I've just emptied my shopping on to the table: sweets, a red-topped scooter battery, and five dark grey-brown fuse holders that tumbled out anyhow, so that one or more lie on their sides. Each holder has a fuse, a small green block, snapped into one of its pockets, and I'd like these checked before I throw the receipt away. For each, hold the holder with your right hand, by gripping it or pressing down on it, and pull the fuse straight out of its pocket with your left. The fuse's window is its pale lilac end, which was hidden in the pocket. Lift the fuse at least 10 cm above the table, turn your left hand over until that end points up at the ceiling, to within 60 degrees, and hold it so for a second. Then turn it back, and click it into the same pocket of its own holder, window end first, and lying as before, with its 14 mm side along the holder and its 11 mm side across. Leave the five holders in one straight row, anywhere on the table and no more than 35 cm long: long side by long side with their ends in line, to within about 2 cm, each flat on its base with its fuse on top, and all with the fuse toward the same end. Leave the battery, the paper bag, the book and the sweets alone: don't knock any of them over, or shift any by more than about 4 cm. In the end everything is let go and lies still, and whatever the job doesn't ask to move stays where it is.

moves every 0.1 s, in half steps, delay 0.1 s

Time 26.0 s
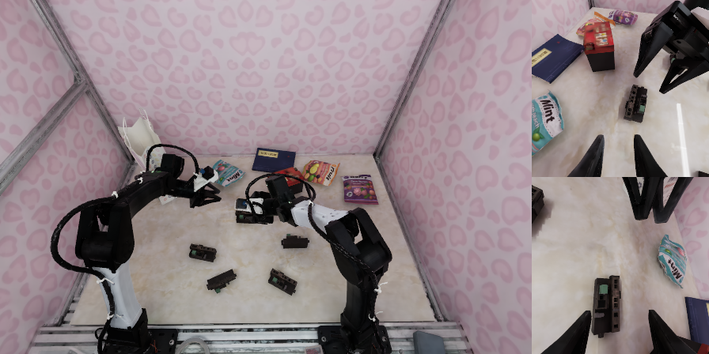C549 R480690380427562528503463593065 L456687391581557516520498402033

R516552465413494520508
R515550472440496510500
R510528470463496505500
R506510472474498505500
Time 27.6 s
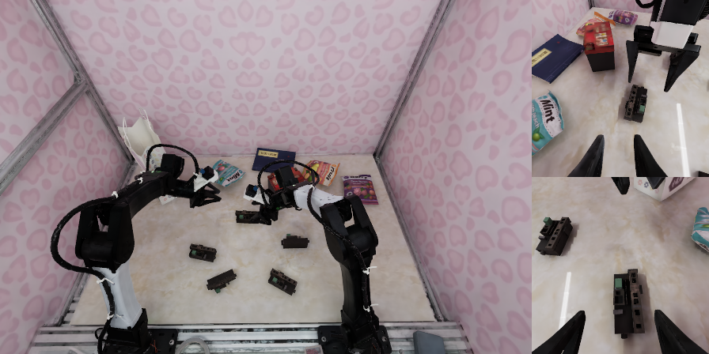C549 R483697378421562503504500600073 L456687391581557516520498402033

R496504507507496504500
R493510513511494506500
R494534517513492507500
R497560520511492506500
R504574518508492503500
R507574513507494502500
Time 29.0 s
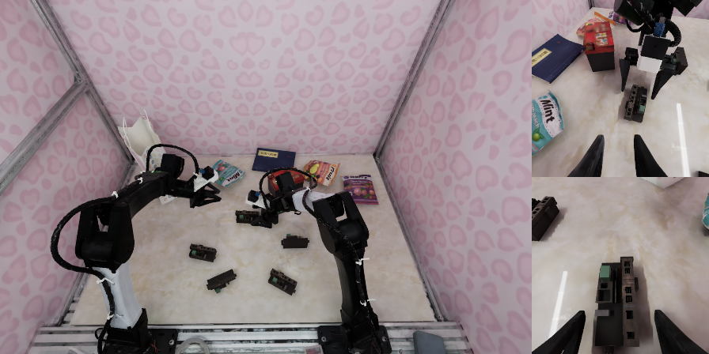C549 R483709381420560502501498600073 L456687391581557516520498402033

R504518496
R504512499
R501506501
hold
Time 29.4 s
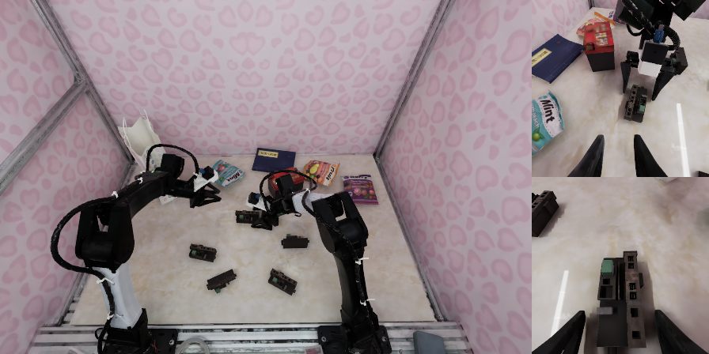C549 R484711381420560502501498600073 L456687391581557516520498402033

hold
hold
hold
R501502499499500499460
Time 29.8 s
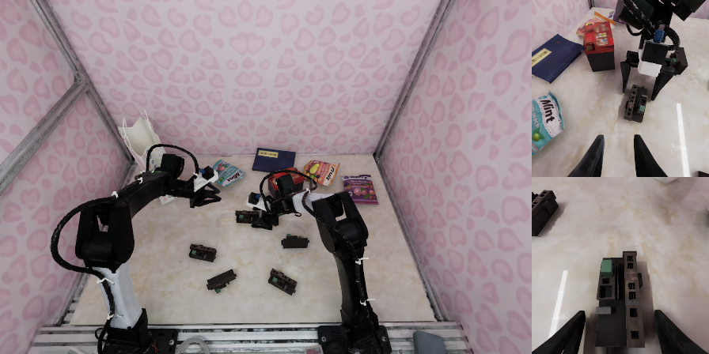C549 R484711381420560502501497600073 L456687391581557516520498402033

R501502499499500499460
R501502499499500499460
R501502499499500499460
R501502499499500499460
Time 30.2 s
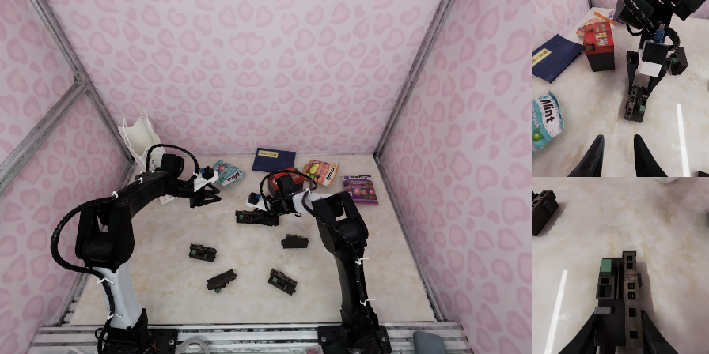C549 R484711381420560502501497600041 L456687391581557516520498402033

R501502499499500499460
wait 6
R504478490494498497490
R507456482489498497490
R509426483492498497490
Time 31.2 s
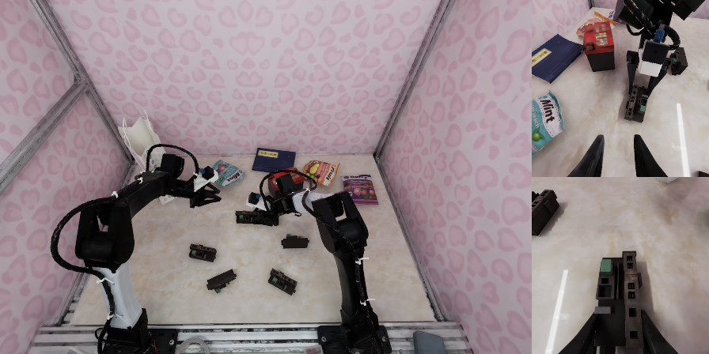C549 R484710380421561500500500600041 L456687391581557516520498402033

R510398487499496501490
R527396496507496504490
R539402509514498509490
R561420511514500509490 L516502496500504500500
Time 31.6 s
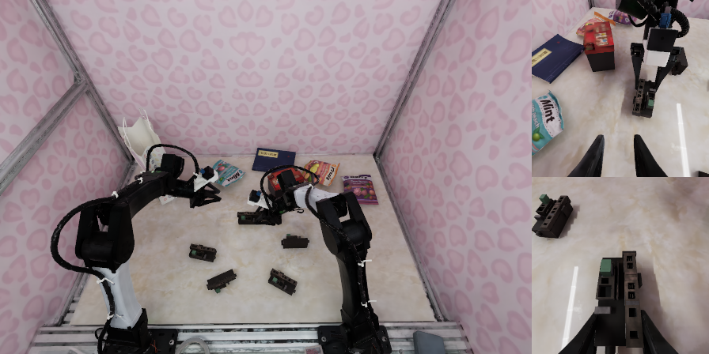C549 R488704378423564497500505600041 L456687391581557516520498402033

R569438505513500510490 L531506492500506500500
R566448502513498510490 L575512483497518500500
R561452500514498512490 L619518474496528501500
R541470505515498513490 L652522475499534501500
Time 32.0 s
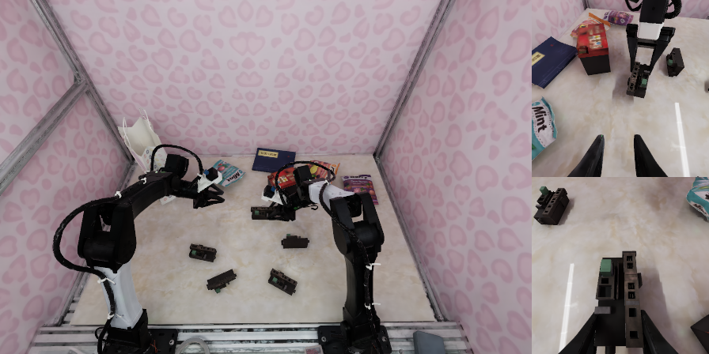C549 R503703381424565501504503600041 L468688388582557506509498400033

R528488509518498513490 L660522478501534501500
R508494503511498511490 L636524488503524500500
R497494500508498511490 L610524496503516500500
R489486503505498511490 L566520500500508500500
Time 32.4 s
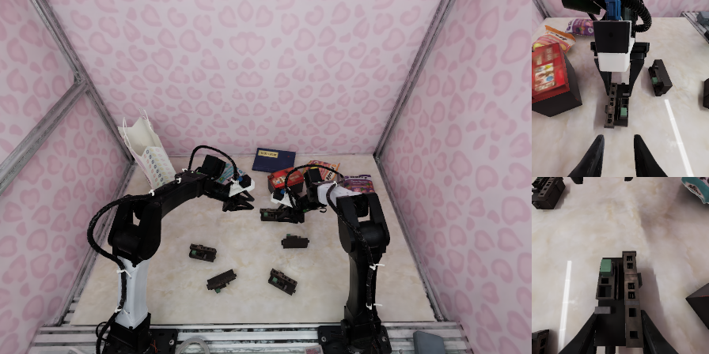C549 R507706380425566503505502600041 L491692382582557493492498400033

R489484503505498511490 L537512503500504500500
R487480504505498511490 L513504507
R487480504505498511490 L506498509
R487480504505498511490 L503498509
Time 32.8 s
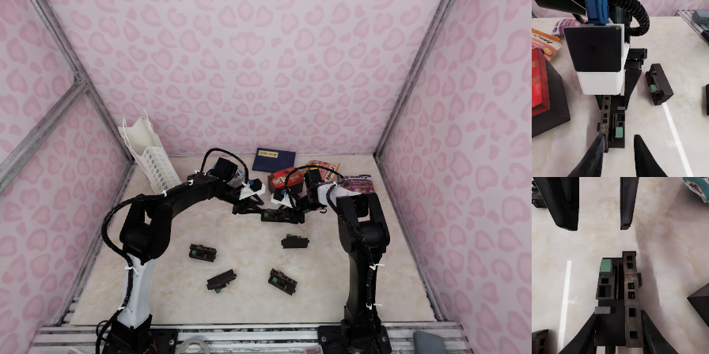C549 R507706380425566502505502600041 L494694382582557490490497401033

R487480504505498511490 L503498509
R489482503505498511490 L503498509
R490484501503498509490 L503498509
R494488500503500506490 L503500509
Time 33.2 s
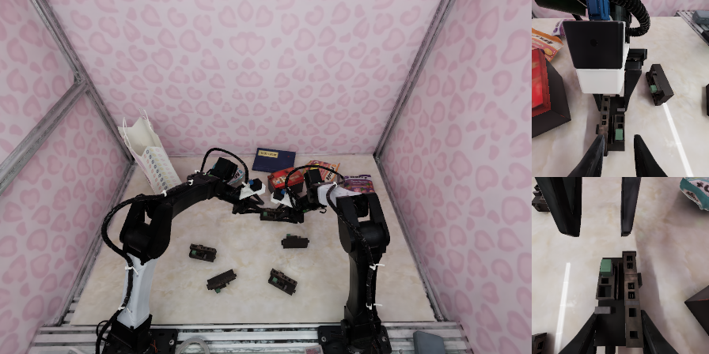C549 R506705381422563503504500600041 L495694382582557491490497400033

R497490500 L501500507
R499492501 L501502504
R500490503
R500490503
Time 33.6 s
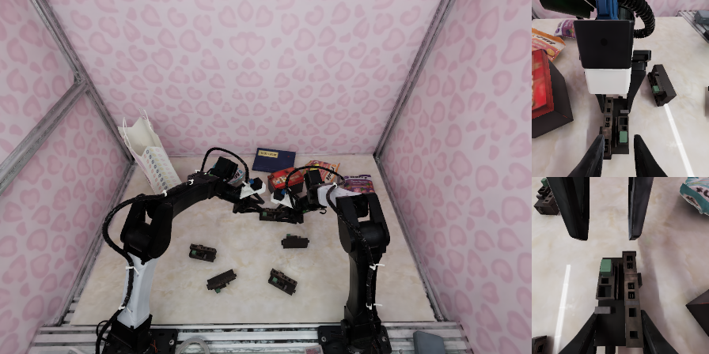C549 R506705380421562503504500600041 L495694383582557491491498400033

R500490503
R500490503
R500492503
R500492503
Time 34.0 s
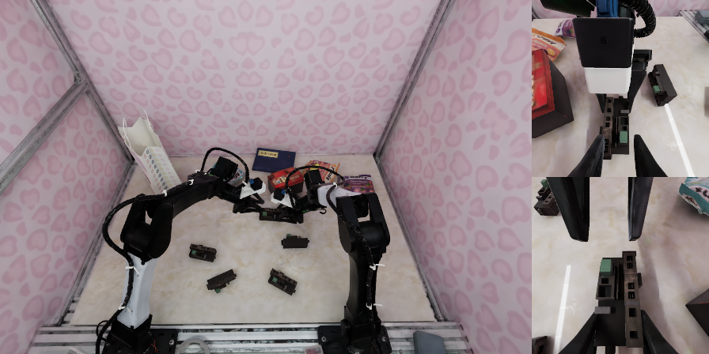C549 R506704380421561503504500600041 L495694383582557491491498400033

R501496501
hold
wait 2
R499506504 L501500501503500497500
R498510507504500499490 L504500504
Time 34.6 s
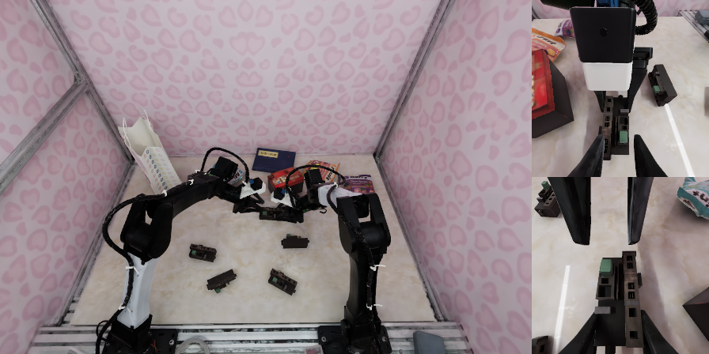C549 R506704381421561504504499600041 L495694384582556492491499400033

R498520507 L507510504503500494500
R500530506 L508520500502502493500
R501538501 L509536494500502494500
R503548497 L507550487497504494500
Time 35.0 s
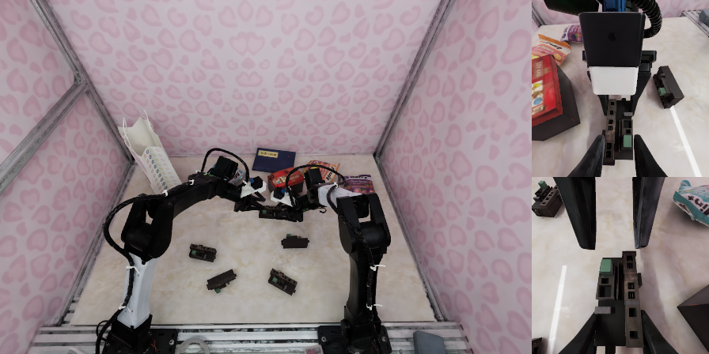C549 R505704382421561506504496600041 L496694386583555495492503400033

R503550494 L507558482494504494500
R503550494493500498490 L510556479494504494500
R504560487489500494490 L510548476494506494500
R507568482485500493490 L510538476496506496500
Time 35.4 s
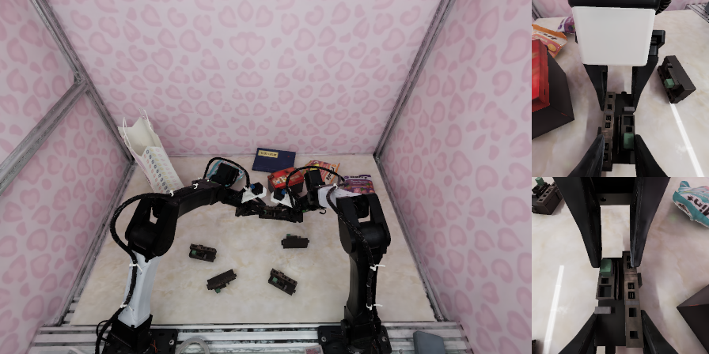C549 R505706382421560506504495600041 L496703385584555494492502400033

R516584473479502484490 L507530476494506497491
R526598466476504478490 L502528473492506500491
R525590468478504480490 L500520477492504500495
R522578471480502483490 L499512482493504498500
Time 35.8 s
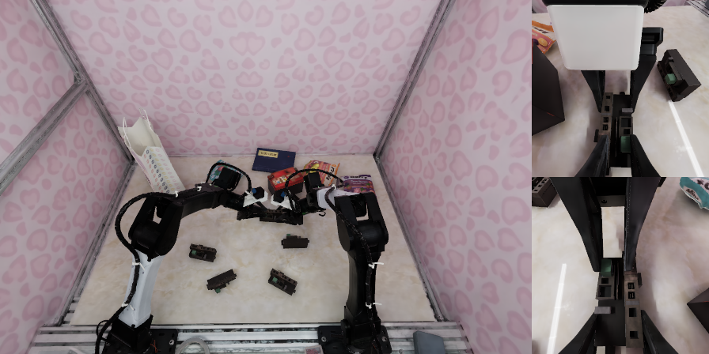C549 R506710381422563505505498600041 L497707384583555493491501400024

R517566475482502484490 L497506483494504497500
R517566475482502484490 L497506483496504499500
R517566475482502484490 L497506483496504499500
R517566475482502484490 L497506483494504497500
R517564475483502486490 L499506484494502497500
R517558478485502484490 L499502487
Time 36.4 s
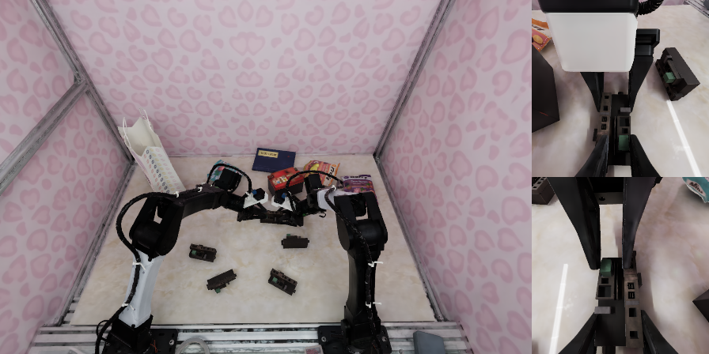C549 R507711381421561504505499600041 L497708382583555491490499400024

R520558478485504481490 L502498493
R520558478485504481490 L501492499
R520558478485504481490 L503492500
R520558478485504481490 L500494500
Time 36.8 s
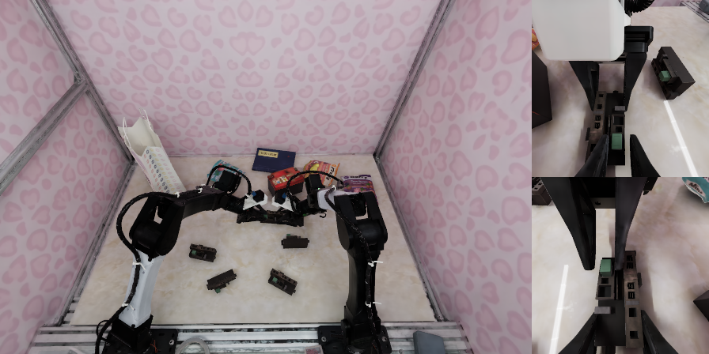C549 R507711381421561504505499600041 L497708382584554490490498401024

R519558479485504481490 L500494500
R520558478485504481490 L500494500
R520558478486504480490 L500494500
R520558478486504480490 L500494503
R520558478485504481490 L499494501
R520558478485504481490 L501494501
R520558478485502481490 L501494501
R520558478485504481490 L501494501
R520558478485504481490 L500494503
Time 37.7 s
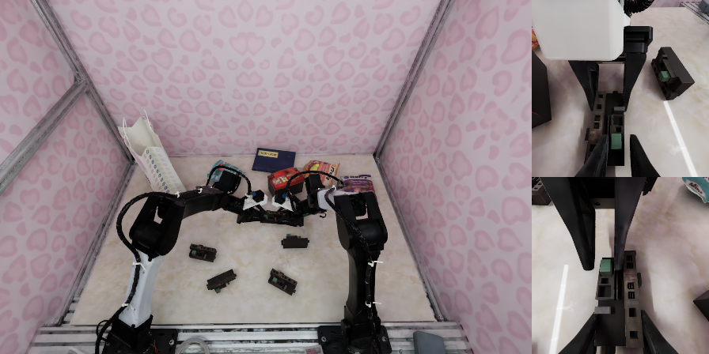C549 R507711381421561504505499600041 L497708381584554490490498401024

R520558478485504481490 L500494503
R520558478486504480490 L500494503
R520558478486504480490 L501494501
R520558478486504480490 L500494500
R520558478485504481490 L504494504503500500488
R520558478485504481490 L507494507503500500488
R519558479486504480490 L504506501500500503493
R519556479486504480490 L501518501497500506495
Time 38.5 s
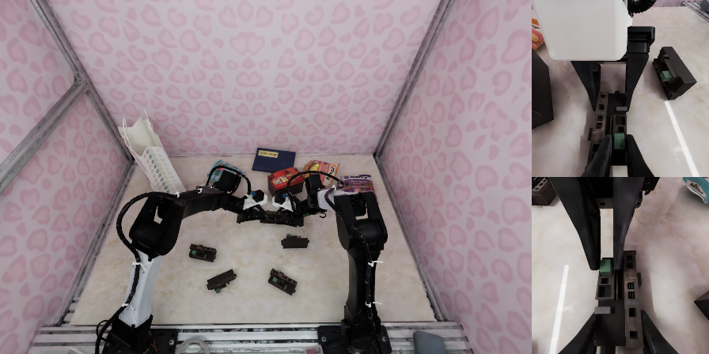C549 R506711381421561504504499600041 L497708382584554491490499401018

R519556479486504480490 L497534497493498510495
R520556481486504480490 L492552494488496514495
R520556481486504480490 L492552494490496513505
R519556479486504480490 L492550494490496513500
R519556479486504480490 L492550494490496513490
R520556481486504480490 L492550494490496513490
R519556479486504480490 L492550494490496513490
R519556479486504480490 L492550494490496513490
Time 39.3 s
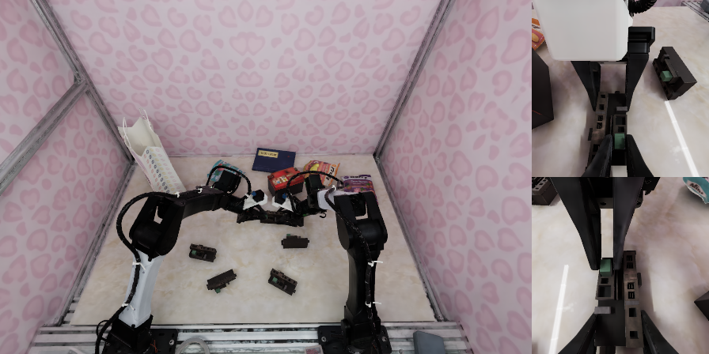C549 R506711381421561504504499600041 L497708382584554491490499400017

R519556479486504480490 L492550494490496513490
R520556481486504480490 L492548494490496513490
R520556481486504480490 L492548494490496513490
R519556479486504480490 L492548494490496513490
R519556479486504480490 L492548494490496513490
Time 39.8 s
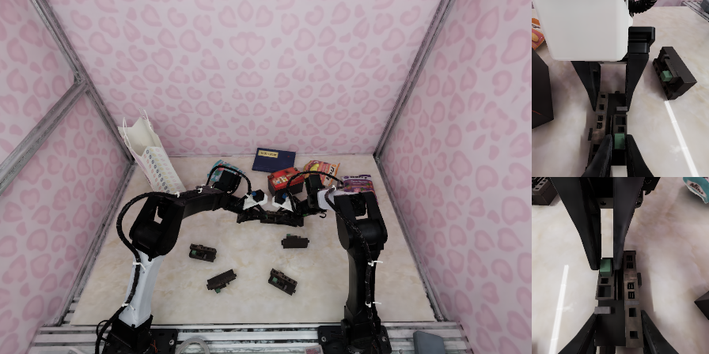C549 R506711381421561504504499600041 L497708382584554491490498401017

R519556479486504480490 L493546493490496513490
R519556479486504480490 L492546494491496511490
R519556479486504480490 L492548494491496511490
R519556479486504480490 L492548494491496511490
R519556479486504480490 L493534496494498508490
R519556479486504480490 L494520497499500504490
R519556479486504480490 L497510497499500501514
R519556479486504480490 L500498500501502499506
R519556479486504480490 L500494500
R519556479486504480490 L500488500
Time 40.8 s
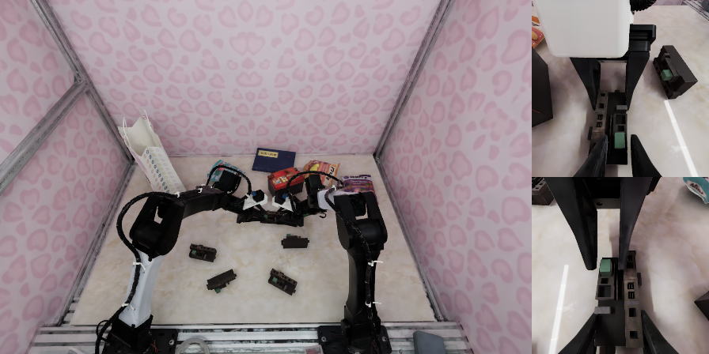C549 R506711381421561504504499600041 L497709382583555490490497401023

R519556479486504480490 L503484503
R519556479486504480490 L504478504504502496500
R519556479486504480490 L504478504504502496500
R519556479486504480490 L504480504504502496500
R519556479486504480490 L504478504504502496500
R519556479486504480490 L504480504504502496500
R520554481486504480490 L504480504504502496500
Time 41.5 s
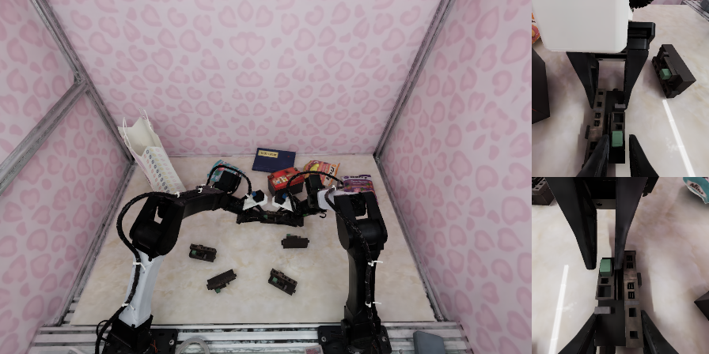C549 R506711381421561504504499600041 L497709381583555490491496401023

R520554481486504480490 L504480504506502494500
R519556479486504480490 L504482504506502494500
R519556479486504480490 L504482504506502494500
R519556479486504480490 L503482503506502494500
R519556479486504480490 L503484503504502496500
R519556479486504480490 L503484503504502496500
R519556479486504480490 L503484503504502496500
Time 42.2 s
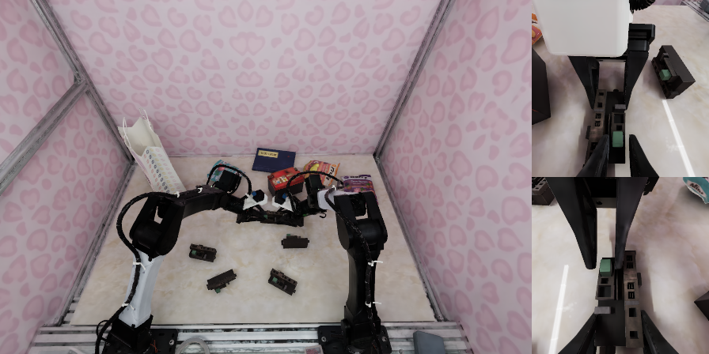C549 R506711381421561504504499600041 L497708382583555490490496401023

R519554479486504480490 L503488503
R519556479486504480490 L501490501
R520556481486504480490 L501490501
R520556481486504480490 L501492501
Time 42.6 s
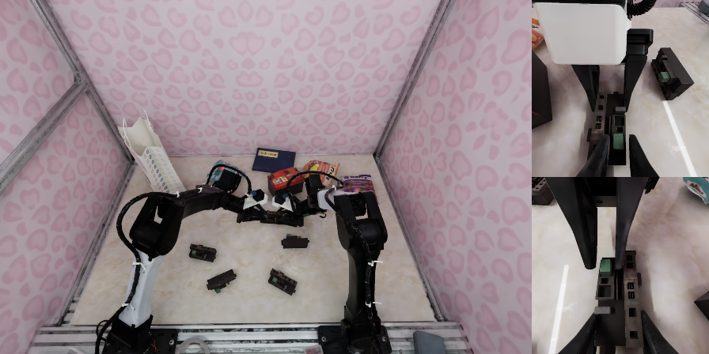C549 R506711381421561504504499600041 L497707382584554490489497401023

R519556479486504480490 L501494501
R519556479486504480490
R519556479486504480490
R519556479486504480490
